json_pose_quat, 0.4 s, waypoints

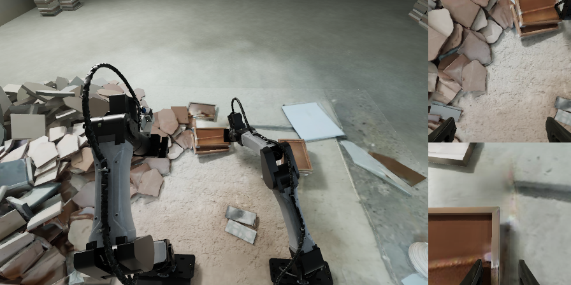R 601 5 34, 65 21 -74, 16 -98 -13, 38. L 276 268 318, 46 -3 -89, -1 -100 3, 93. Camera -101 43 824, 64 4 -77, 4 -100 -2
{"right": {"position": [0.601, 0.005, 0.034], "rotation": [0.092, -0.930, -0.051, -0.352], "gripper": 0.038}, "left": {"position": [0.276, 0.268, 0.318], "rotation": [0.017, 0.971, 0.000, 0.237], "gripper": 0.093}}

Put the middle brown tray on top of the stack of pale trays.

{"right": {"position": [0.601, 0.008, 0.024], "rotation": [0.083, -0.931, -0.055, -0.352], "gripper": 0.039}}
